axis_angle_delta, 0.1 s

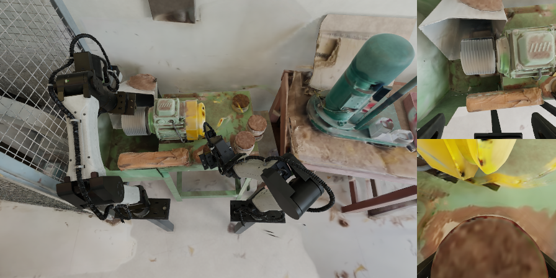R 239 -46 21, 56 31 -77, 48 -88 0, 93. L 274 268 295, 42 0 -91, -2 -100 -1, 94. Camera -161 -45 896, 47 2 -88, 3 -100 -1

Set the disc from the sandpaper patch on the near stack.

right position: -0.1 -0.1 -0.2; rotation: -0.54 0.84 0.00 0.3; gripper: 9.4
left position: 0.0 0.0 0.0
